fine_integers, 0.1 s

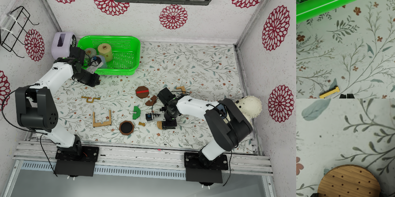R 180 -106 16, -4 23 -97, 99 15 -1, 61. L 344 249 114, 26 -31 -91, -40 -90 19, 4. Camera -164 -44 912, 48 3 -88, 6 -100 0
17975,-10585,1610,-19275,-22381,-2192,6072,34367,24879,11351,27923,-5414,4708,400

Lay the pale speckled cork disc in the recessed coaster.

17555,-8900,4163,-20438,-21751,-1959,5604,34368,24897,11340,27940,-5412,4686,320
